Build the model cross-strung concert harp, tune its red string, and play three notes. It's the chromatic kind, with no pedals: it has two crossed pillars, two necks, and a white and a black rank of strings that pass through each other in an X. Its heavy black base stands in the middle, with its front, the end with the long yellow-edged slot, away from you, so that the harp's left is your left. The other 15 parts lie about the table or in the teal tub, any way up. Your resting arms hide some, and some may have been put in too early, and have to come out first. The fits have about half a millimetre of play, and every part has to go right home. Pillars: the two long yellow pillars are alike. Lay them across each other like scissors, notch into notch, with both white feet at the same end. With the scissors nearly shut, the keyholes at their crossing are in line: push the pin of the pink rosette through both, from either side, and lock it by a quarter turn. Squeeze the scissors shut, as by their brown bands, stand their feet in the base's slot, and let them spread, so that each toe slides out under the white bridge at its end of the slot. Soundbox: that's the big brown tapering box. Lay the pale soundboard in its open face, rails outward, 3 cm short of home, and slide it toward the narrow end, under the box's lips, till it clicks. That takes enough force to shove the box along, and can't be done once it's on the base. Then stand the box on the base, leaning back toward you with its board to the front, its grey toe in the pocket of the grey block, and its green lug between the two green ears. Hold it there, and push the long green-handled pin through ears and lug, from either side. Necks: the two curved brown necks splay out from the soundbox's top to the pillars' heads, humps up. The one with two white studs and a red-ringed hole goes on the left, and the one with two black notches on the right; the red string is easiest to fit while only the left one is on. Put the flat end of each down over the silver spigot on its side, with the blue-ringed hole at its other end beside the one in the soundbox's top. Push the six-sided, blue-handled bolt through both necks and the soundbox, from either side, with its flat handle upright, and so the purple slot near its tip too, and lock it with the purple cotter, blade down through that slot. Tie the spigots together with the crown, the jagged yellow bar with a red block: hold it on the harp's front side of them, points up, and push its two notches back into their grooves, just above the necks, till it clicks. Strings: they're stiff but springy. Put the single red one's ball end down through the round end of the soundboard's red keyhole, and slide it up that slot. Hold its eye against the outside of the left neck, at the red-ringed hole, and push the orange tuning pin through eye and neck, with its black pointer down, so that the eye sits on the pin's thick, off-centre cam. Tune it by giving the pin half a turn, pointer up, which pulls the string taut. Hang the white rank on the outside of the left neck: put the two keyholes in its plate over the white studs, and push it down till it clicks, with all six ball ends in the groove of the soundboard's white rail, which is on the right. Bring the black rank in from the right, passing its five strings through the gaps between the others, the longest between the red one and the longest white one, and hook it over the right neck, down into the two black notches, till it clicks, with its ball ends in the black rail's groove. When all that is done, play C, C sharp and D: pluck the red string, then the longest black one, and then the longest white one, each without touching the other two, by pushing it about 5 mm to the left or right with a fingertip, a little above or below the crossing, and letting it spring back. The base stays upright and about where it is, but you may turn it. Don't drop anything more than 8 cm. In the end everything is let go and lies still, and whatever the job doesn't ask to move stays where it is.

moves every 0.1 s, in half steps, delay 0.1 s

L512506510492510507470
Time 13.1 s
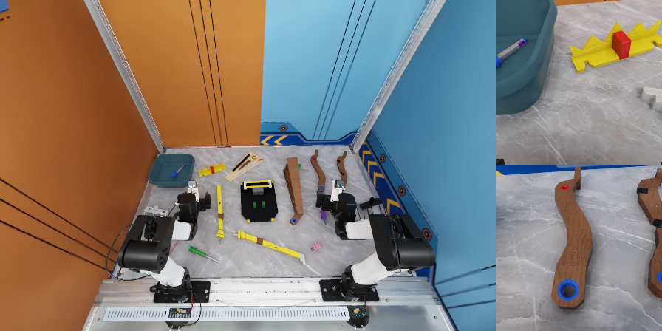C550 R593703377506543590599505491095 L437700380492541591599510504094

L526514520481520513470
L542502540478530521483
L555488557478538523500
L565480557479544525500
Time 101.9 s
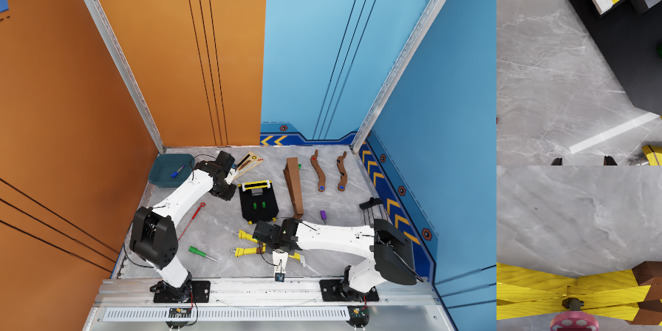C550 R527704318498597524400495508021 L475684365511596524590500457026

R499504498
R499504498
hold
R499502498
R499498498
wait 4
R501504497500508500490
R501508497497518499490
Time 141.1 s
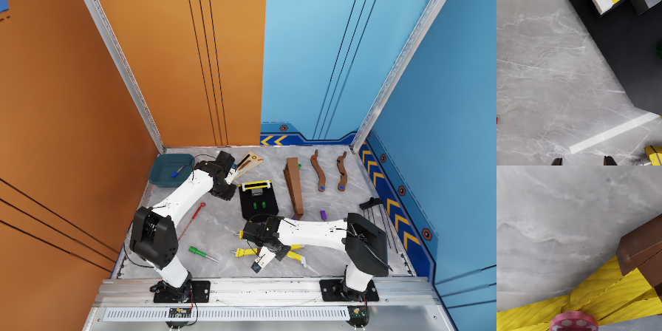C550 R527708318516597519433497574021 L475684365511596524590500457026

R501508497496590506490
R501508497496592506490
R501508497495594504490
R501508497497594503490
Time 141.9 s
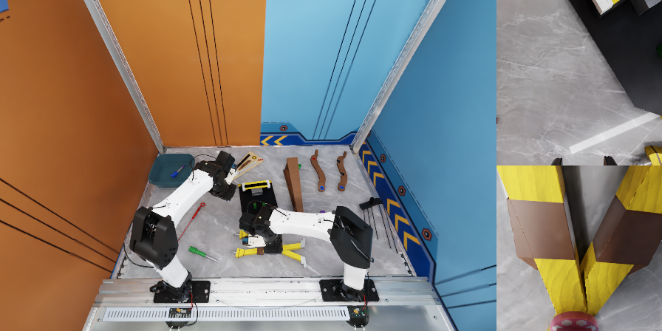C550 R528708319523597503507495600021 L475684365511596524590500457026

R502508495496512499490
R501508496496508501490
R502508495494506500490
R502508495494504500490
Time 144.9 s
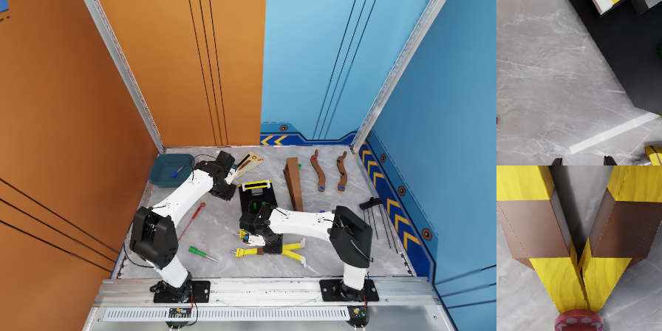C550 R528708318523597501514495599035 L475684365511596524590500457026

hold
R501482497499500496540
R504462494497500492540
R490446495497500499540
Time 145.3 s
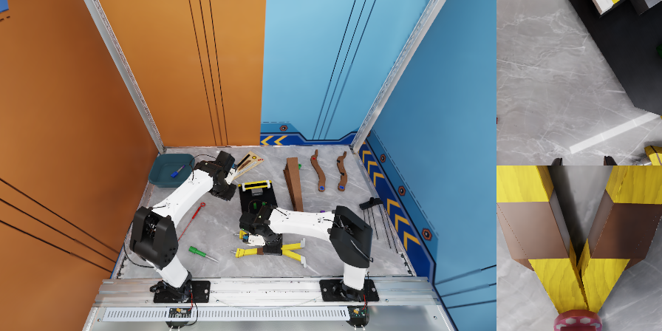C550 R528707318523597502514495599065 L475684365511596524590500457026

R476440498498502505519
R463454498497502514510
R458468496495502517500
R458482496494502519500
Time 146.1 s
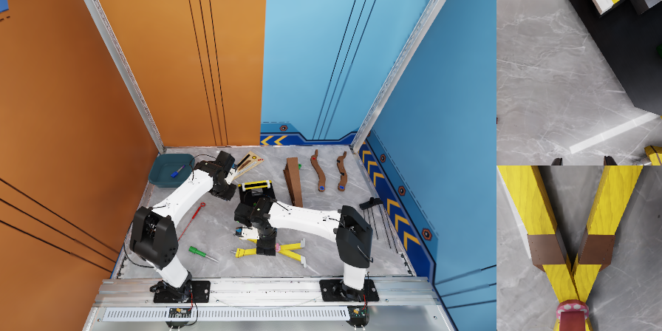C550 R520699320513599502515496599093 L475684365511596524590500457026

R460490502497500520500
R462490501498502518500
R462488501498502518500
R463486503498502518500
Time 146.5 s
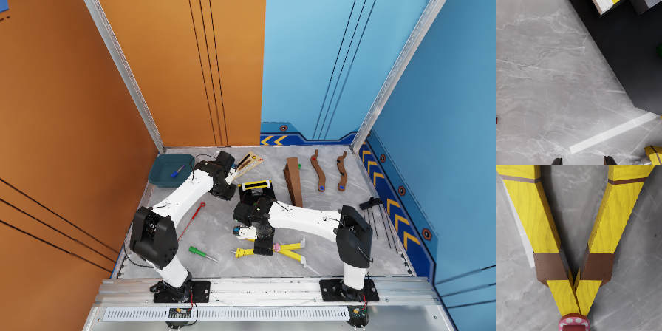C550 R517699321508600502515497599093 L475684365511596524590500457026

R468488501497502516500
R474490499497500514500
R478490497498500511500
R480490499497500510500
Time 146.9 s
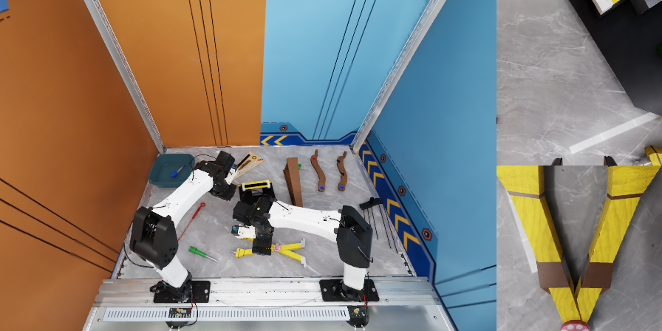C550 R515699321505600502515497599093 L475684365511596524590500457026

R482490498497500510500
R482490498497500510500
R485492499498500507500
R489492500
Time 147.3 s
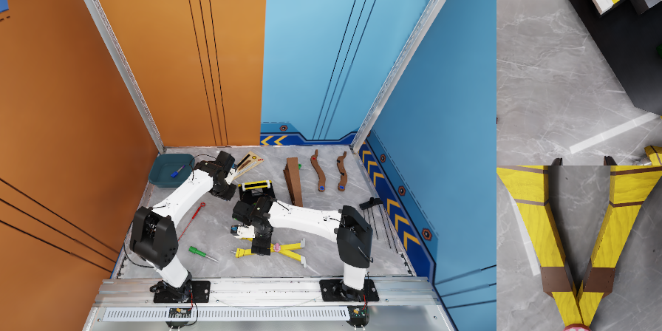C550 R513699321503600501515499599093 L475684365511596524590500457026

R494494500
hold
hold
hold
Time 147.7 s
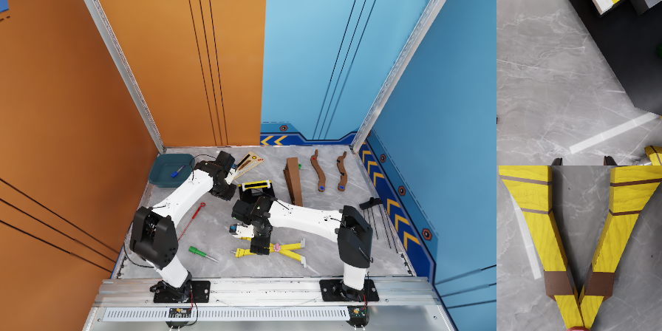C550 R512698321501600501515499599093 L475684365511596524590500457026

R495520504501502502500
R489542506504500505500
R495556504501500502500
R506568498
R508560497
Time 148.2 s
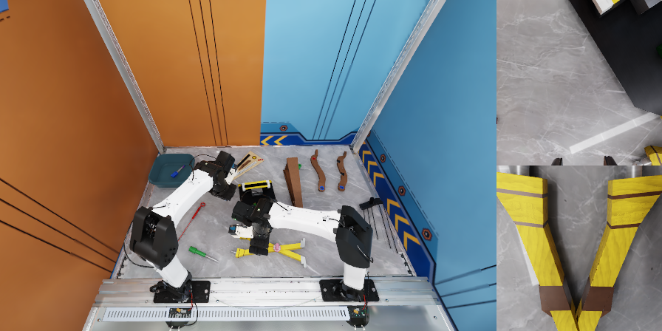C550 R511701321498600502515498599093 L475684365511596524590500457026

R506556498
R506554498498500494500
R508554497497500492500
R509558497497500491500
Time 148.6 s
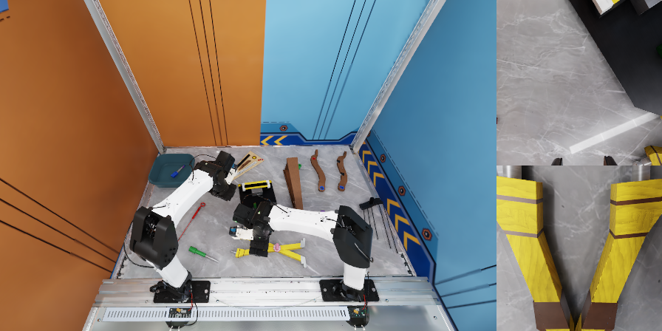C550 R510705321496600503515498599093 L475684365511596524590500457026

R513560495497500491500
R515560495496500489500
R517558494496500489500
R517556494495500487500
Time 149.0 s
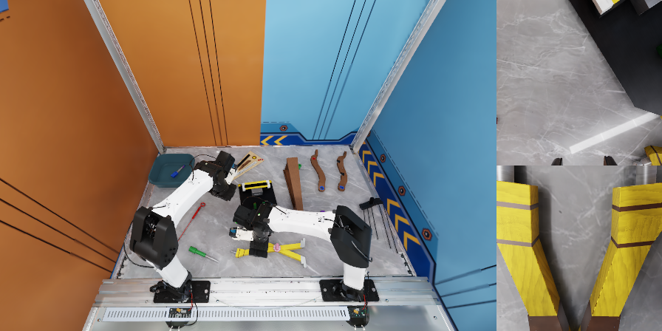C550 R510708322495600503515498599093 L475684365511596524590500457026

R521558492495500487500
R520554491495500487500
R520548491495500487500
R519542493495500487500
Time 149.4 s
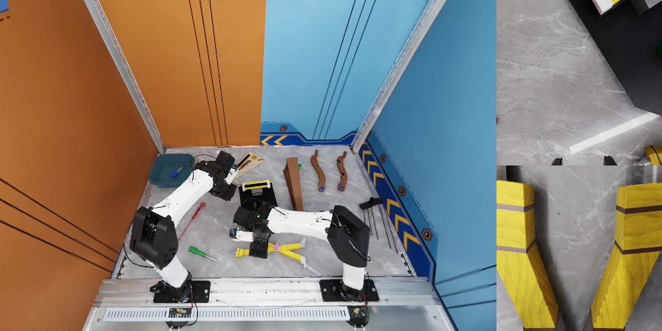C550 R510710322496600503515498599093 L475684365511596524590500457026

R519540493495502487500
R519540493495502487500
R519540493495502487500
R517534494496502489500
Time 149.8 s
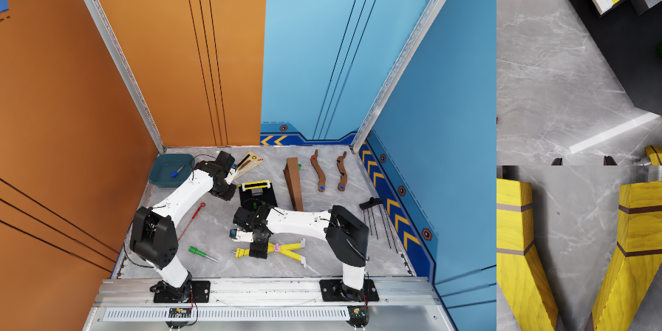C550 R511712321497600502515498599093 L475684365511596524590500457026

R513520495497502492500
R506508500
hold
hold
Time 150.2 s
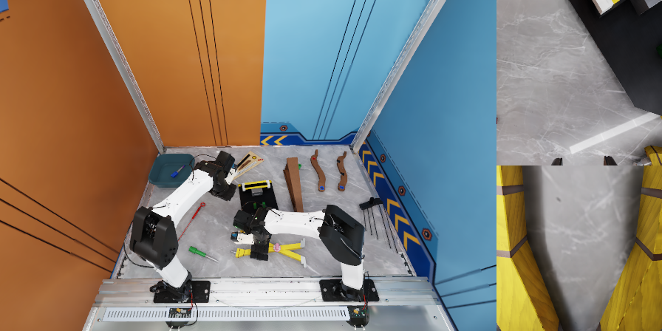C550 R512715321501600500515499599093 L475684365511596524590500457026

R502500499500500500460
R502500499500500500460
R502500499500500500460
R502498499500500500460
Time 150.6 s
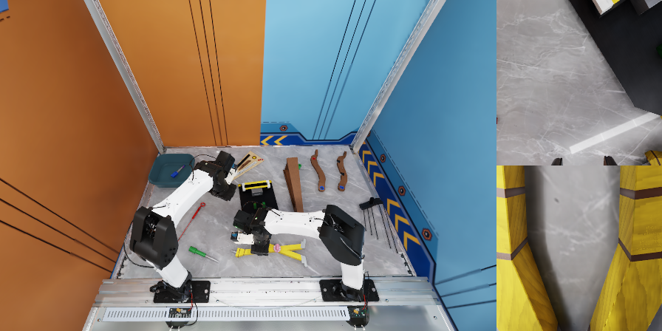C550 R512715321501600501515499599058 L475684365511596524590500457026

R502498499500500500460
R502498499500500500460
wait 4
R508478497499500498490
R513458495498500494490
R511436500502502499490
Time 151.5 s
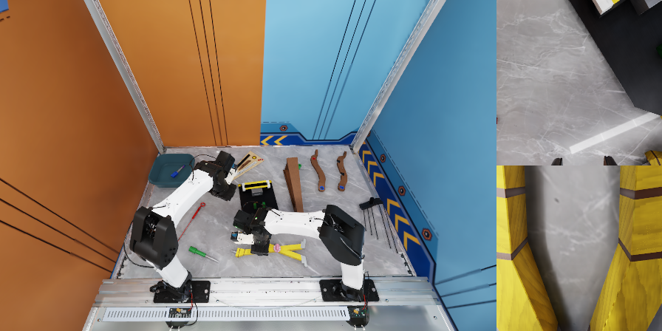C550 R512715321501600501515499599057 L475684365511596524590500457026

R509414507507504502490
R511392517519508512490
R510376528526510520490
R512392528526510520490
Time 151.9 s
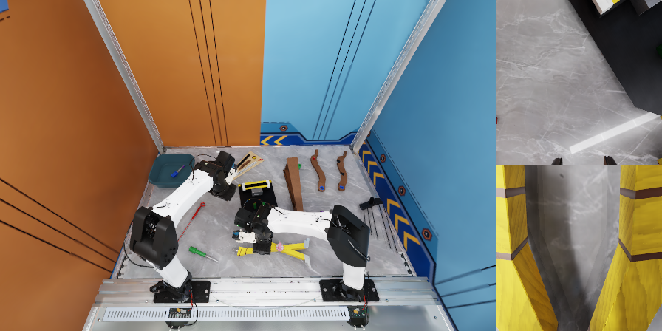C550 R514708321501600503517497599057 L475684365511596524590500457026

R526402525528512519490
R541414524530514517490
R542424521526514514490
R536412529532516523490
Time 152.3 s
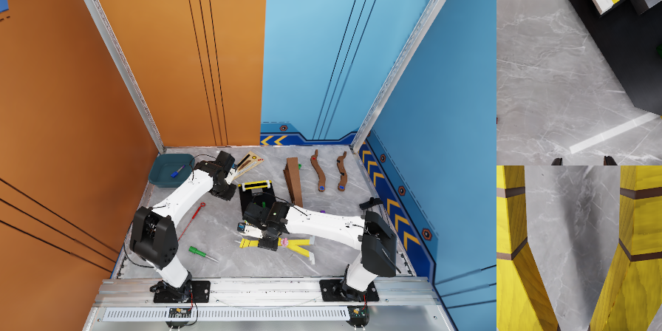C550 R519695322492599514522488597057 L475684365511596524590500457026

R532404535536518529490
R524426532530516523490
R508424544534518528490
R493426556538520533490
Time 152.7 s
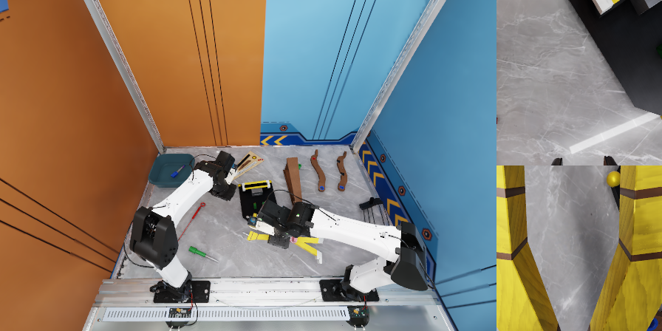C550 R525685324485595527529479593057 L475684365511596524590500457026

R479426570542524538490
R466416583545524543490
R453410592547526547490
R449408595548528549490
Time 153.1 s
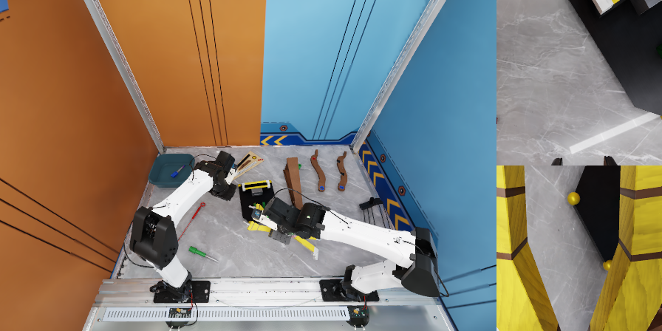C550 R525680330478589540540471587057 L475684365511596524590500457026

R453402594548528549490
R457394592548528551490
R461384591549530552490
R466376589550530554490
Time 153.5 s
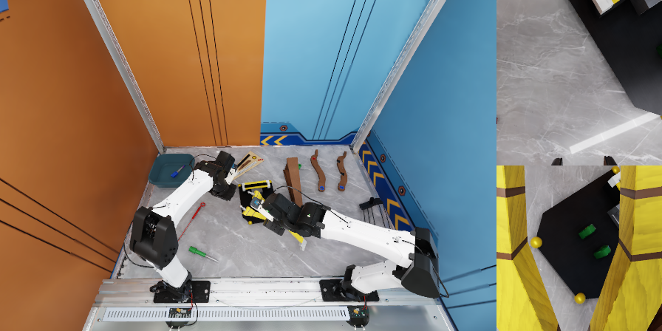C550 R521676339472578555553465577057 L475684365511596524590500457026

R472368587548532557490
R478362585549532559490
R484356580549532559490
R489352576550532561490
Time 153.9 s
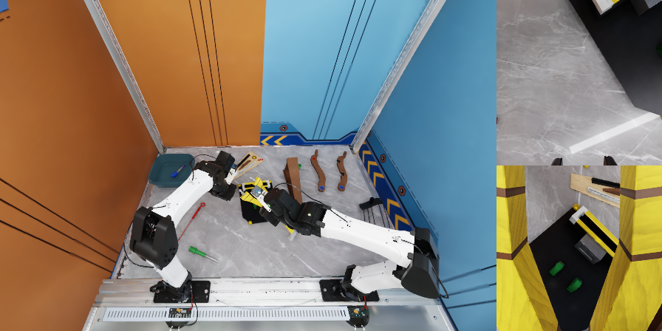C550 R518669348468565569567464565057 L475684365511596524590500457026

R491368558542526551490
R496362559543526554490 L512504515509490490500
R497356561545528558490 L525510529517480481500
R491350576549532563490 L536520534524472472500
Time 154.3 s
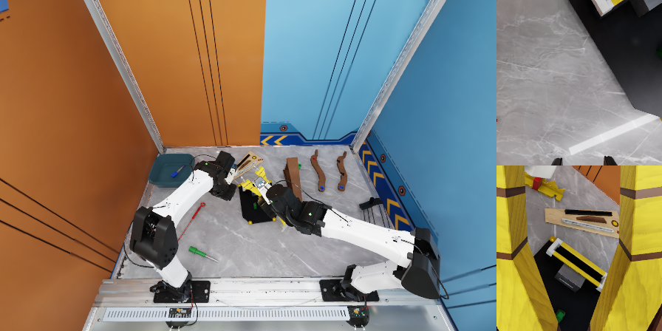C550 R517662355468552579577466554057 L476685366512596525591500459026

R493362562543526554490 L530508530521476475500
R486366571544526556490 L538502529525474470500
R477384583541526555490 L544494529527474464500
R470392600545528558490 L546502522529474462500
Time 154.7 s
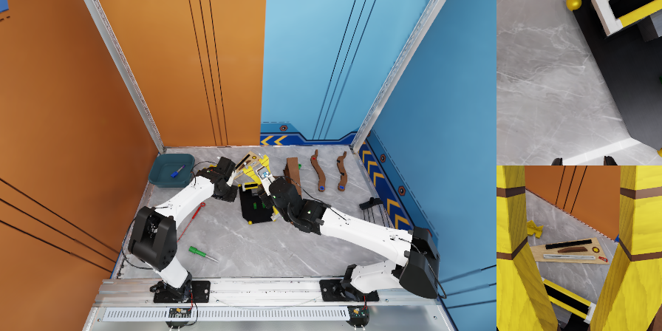C550 R516655362469538587586472542057 L478690368516593533595494470026

R473392589541526555490 L542496521524478466500
R475382590545526558490 L544488527525480463500
R483366564543520554490 L537478527523486470500
R489362546539516550490 L529476521517492477500
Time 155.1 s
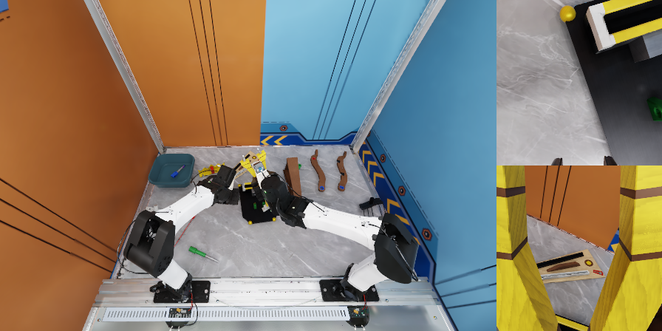C550 R512659374475530592592477532057 L481694369523588542597484480026

R491372557539518550490 L533476520520490474500
R490380559539518548490 L532480518520490474500
R489400574539520550490 L537482519524488468500
R495412574539520548490 L542474523527488463500
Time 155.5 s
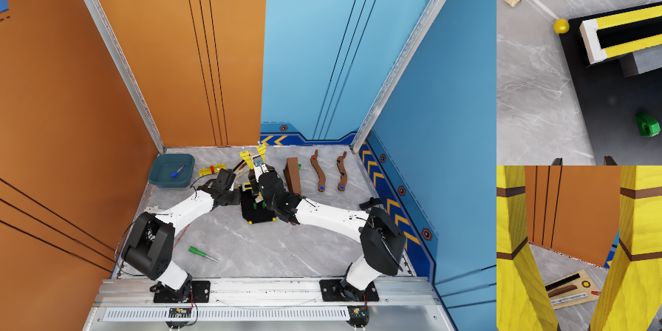C550 R510657380478521595595482526057 L483695370527584548596478485026

R497406561536518546490 L539466526527490464500
R498402554535516545490 L542458527529490462500
R499396543535514543490 L542452527531490461500
R499396539534512541490 L541452524529492462500
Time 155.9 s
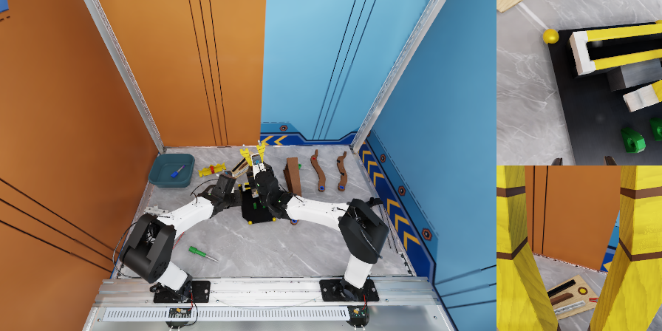C550 R509662388483518597597486519057 L486696371533576556594467489026

R501396532533510537490 L539450520531492457500
R500396528531508538490 L538444518531492457500
R497396522530506536490 L535446513528494460500
R497396520529504534490 L534442511528496460500
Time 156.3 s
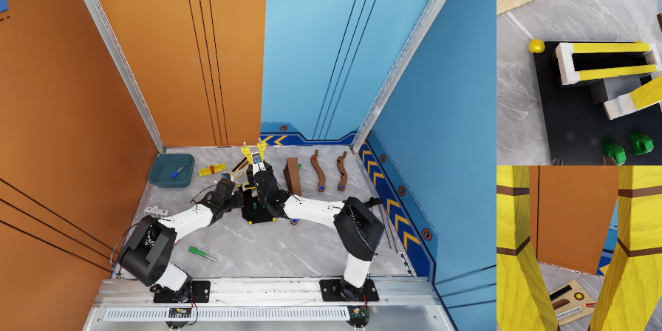C550 R509662390486516598598487516057 L489696371540566563589455491026

R497396520529504534490 L532442507528496460500
R497396520529504534490 L528450500524498466500
R496396518529502534490 L525454497521500469500
R498398513529502534490 L520454503519500476500
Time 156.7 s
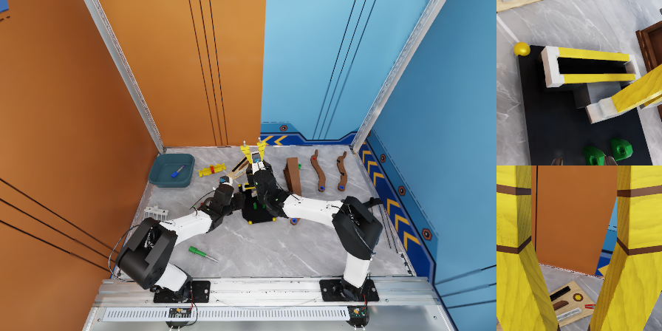C550 R509662391487515598598487515058 L491695371545557569583445491026

R500402506527502533490 L518456504517502481500
R501418504524502530490 L517458506516502486500
R501456496514500516490 L517462505515502488500
R498490490506498504490 L514464503513504489500
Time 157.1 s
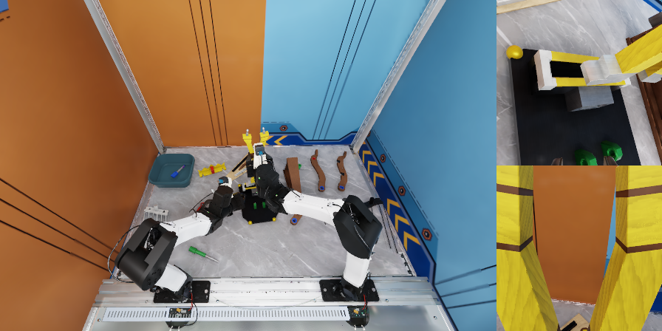C550 R508650394488502599599499512057 L492694371547553570581442491026

R498504490 L514466503511502490500
R499512492 L510470505510502492500
R501518491495500493490 L508480504506502494500
R502516493495500493490 L504490501
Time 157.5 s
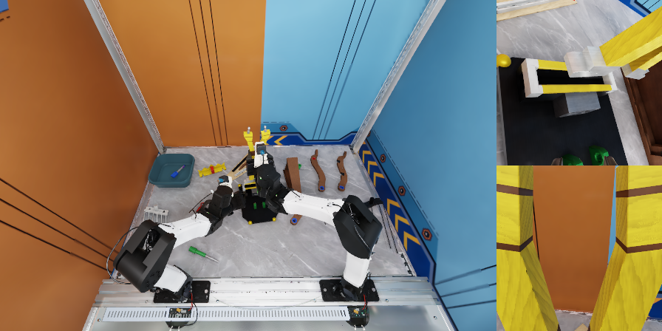C550 R509648394488499599599502512057 L493690371549549572579439488026

R502508495 L502498499
R501502496
hold
hold
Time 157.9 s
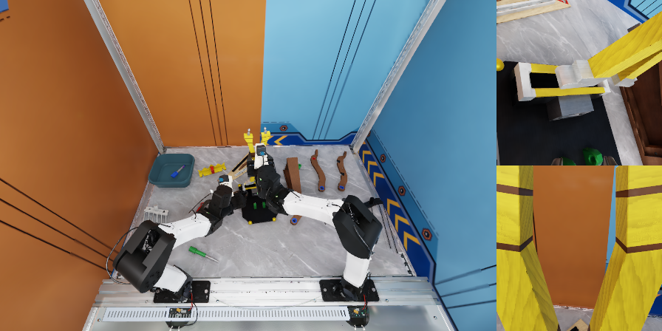C550 R509650394488500599599501512057 L494689371550547573578438486026

hold
hold
hold
hold
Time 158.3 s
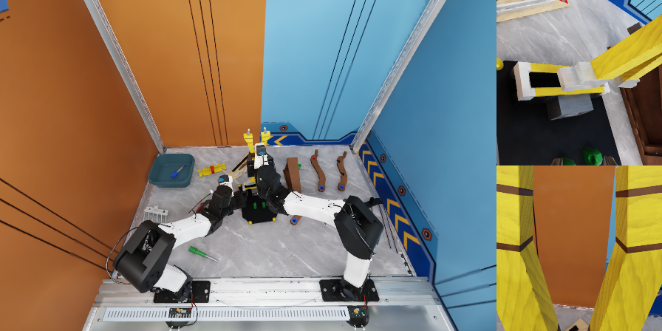C550 R509649393488501599599501512057 L494689371550547572577438486026

hold
hold
hold
R500502500505500502490
R502502499510500505490
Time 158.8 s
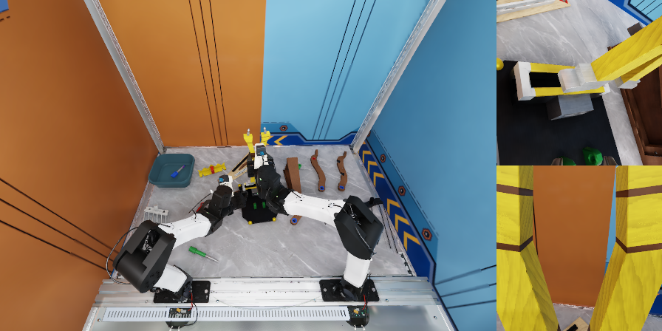C550 R509650393488501599599500512057 L494689371550547572577438486026

R502506499513500506490
R502506499515500507490
R500508500516500509490
R496516501515500507490
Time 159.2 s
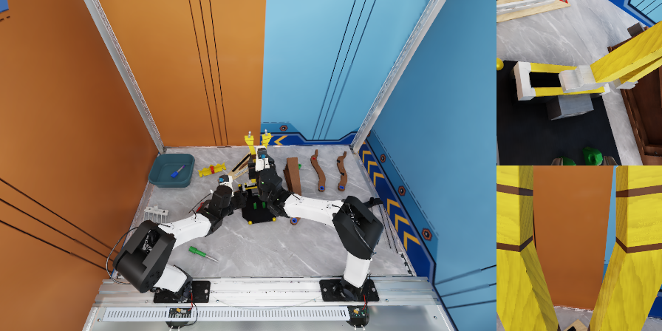C550 R510650392488497599599500512057 L494689371550547572577438486026

R493528505510500505490
R492536507505500502490
R490542508
R490540508
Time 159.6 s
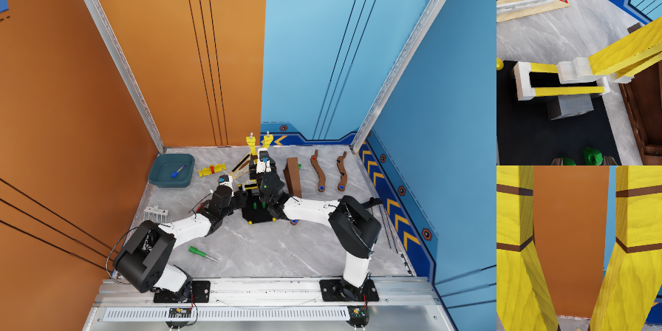C550 R511651392488492599599502512057 L494689371550547572577438486026

R490540508
R490544508
R490548508499500496490
R488544509
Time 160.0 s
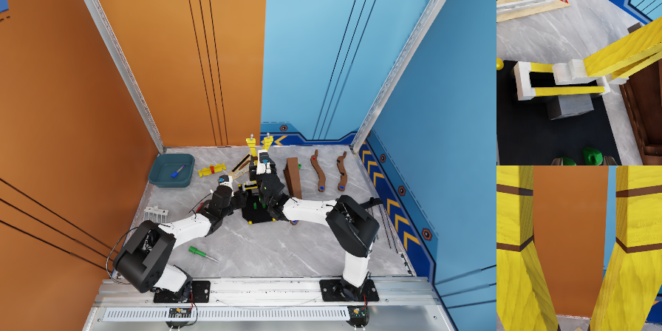C550 R511653392488491599599502512057 L494690371550547572577438486026

R488538509
R490532508
R489530506
R489530506
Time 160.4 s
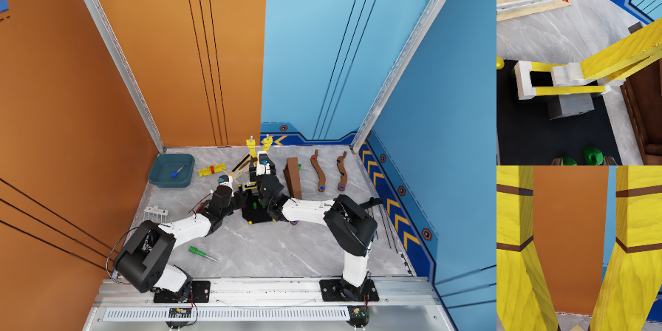C550 R511654392489491599599501511057 L494690371550547572578438487026

R491528505
R495516504
hold
R500494500
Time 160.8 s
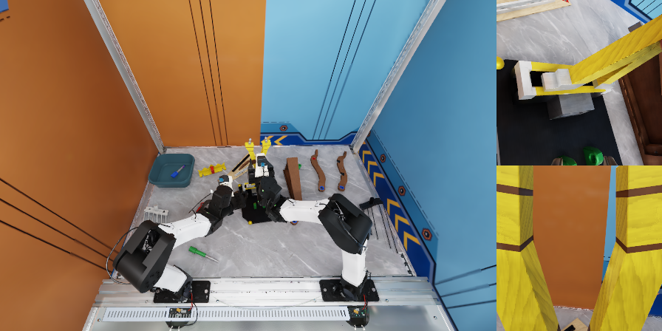C550 R510659393489493599599500511057 L494690371550548572578438487026

R500496500
hold
hold
hold
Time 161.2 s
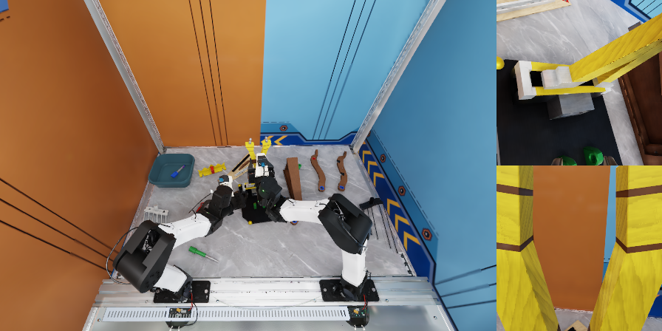C550 R510658393489492599599501511057 L494690371550548572578438487026

hold
R496500501
R493502505
R491502505
R490504508
R489500506
R491494505
R491494505
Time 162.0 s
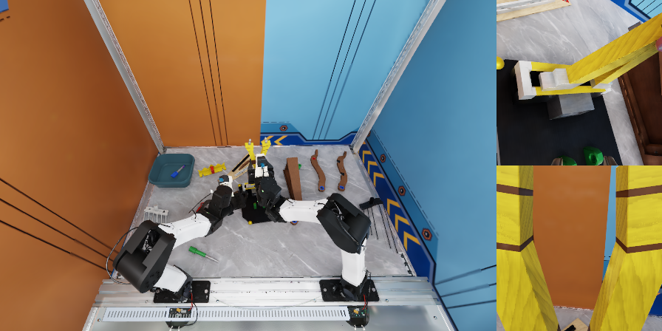C550 R510659393489492599599500511057 L494690371550548572578438487026

R491494505
R491494505
R493494505
R496494501
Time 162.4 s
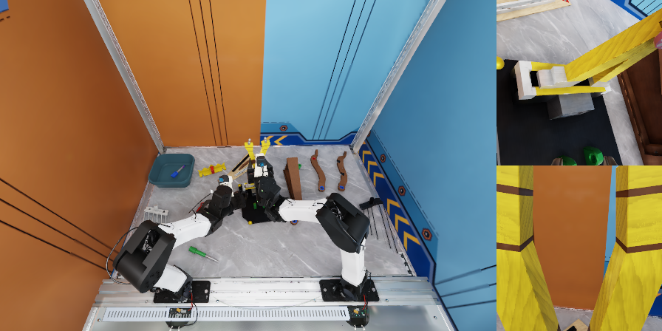C550 R509659393489492599599501511057 L494690371550548572578438487026

R498494501
hold
hold
hold
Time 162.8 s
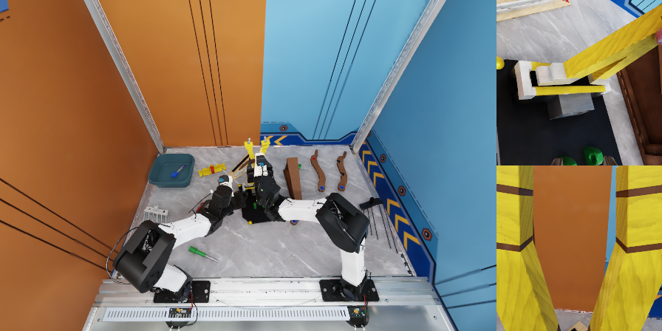C550 R509658394489491599599501511057 L494690371550548572578438487026

hold
hold
hold
hold
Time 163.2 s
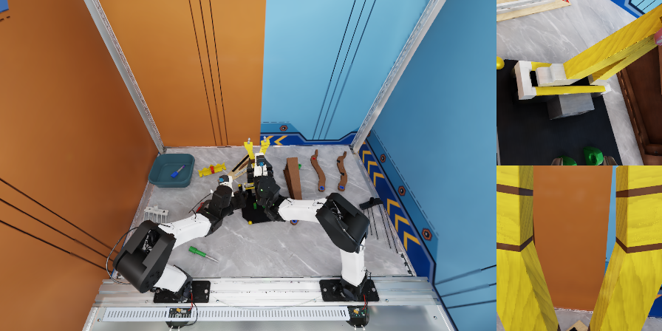C550 R509659394489492599599501511057 L494690371550548572578438487026

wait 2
R499500498
R499502498
R501506497
R502510499
R502514499
R502518499
R502522499
R504526499
R504524499
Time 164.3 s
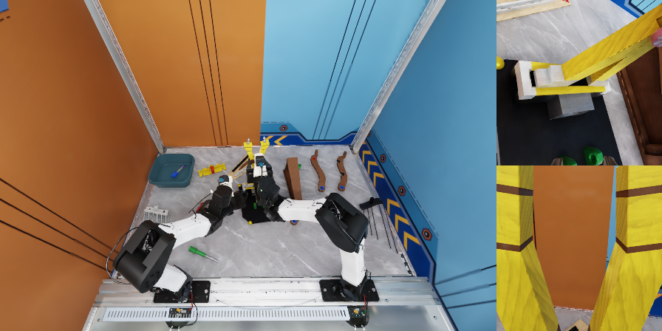C550 R508659394488492599599501512057 L494690371550548572578438487026

R504522499
R504522499
R504522499
R504522499
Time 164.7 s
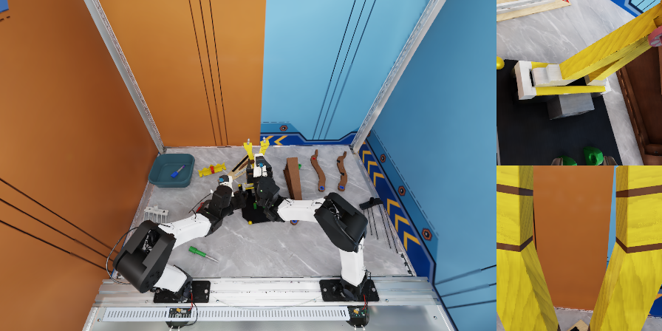C550 R508660394489492599599501512057 L494690371550548572578438487026

R504520499
R506520498
R506518498
R504514499
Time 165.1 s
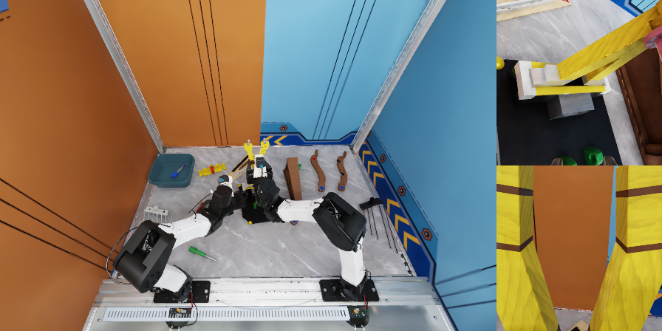C550 R508661393488491599599502512057 L494690371550548572578438487026

R503512501
R503512501
R501512502
R501512502
R501512502
R501510502
R500510500
R500508500
R500508500
R500508500
R502508499
R503508501
R500508500
R500506500
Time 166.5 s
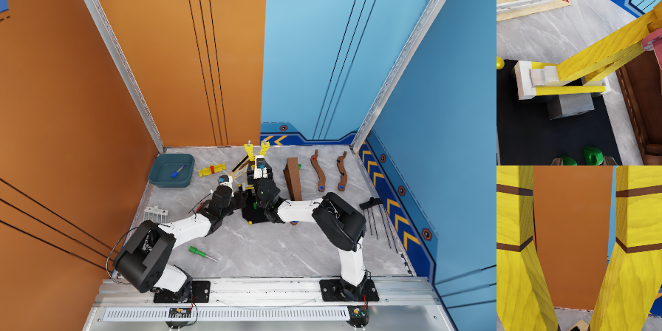C550 R509661393488490599599502512057 L494690371550548572578438487026

R500506500
R500504500
hold
hold
